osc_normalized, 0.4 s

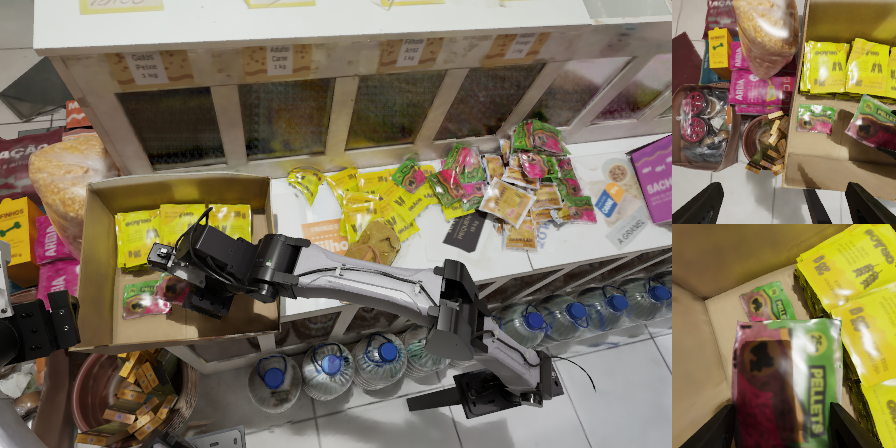R 275 249 109, 25 55 -80, 92 -40 1, 66. L 221 430 257, 56 2 -83, 5 -100 1, 90. Camera 19 134 815, 42 -19 -89, -21 -97 11

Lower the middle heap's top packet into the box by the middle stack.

[0.027, 0.005, -0.200, -0.006, 0.015, 0.001, -0.34, 0.000, 0.000, 0.000, 0.000, 0.000, 0.000, -0.97]
